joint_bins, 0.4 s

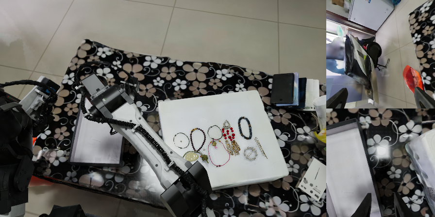R joints 54 138 140 -79 17 55, 338 158 143, 36 0 -93, -4 -100 -2, 33. L joints 20 46 58 -35 -18 58, 245 375 337, 72 59 -37, 0 -53 -85, 94. Camera 63 -19 812, 44 10 -89, 22 -97 0

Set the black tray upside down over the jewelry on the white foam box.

131 118 72 184 134 104 88 128 127 127 128 129 128 255
